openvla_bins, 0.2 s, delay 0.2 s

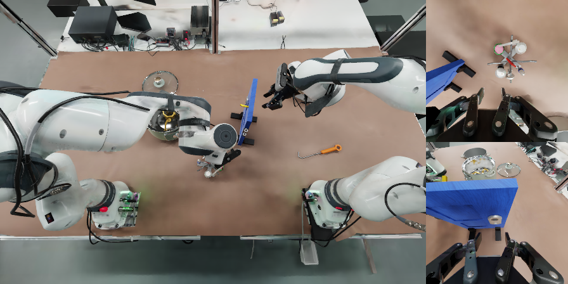R 256 -201 837, -53 19 83, 20 -92 35, 58. L -2 8 825, -10 8 99, -85 51 -13, 46. Camera 935, -1 -35 -94

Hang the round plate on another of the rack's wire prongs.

128 128 128 128 128 128 172 131 99 125 117 140 103 138
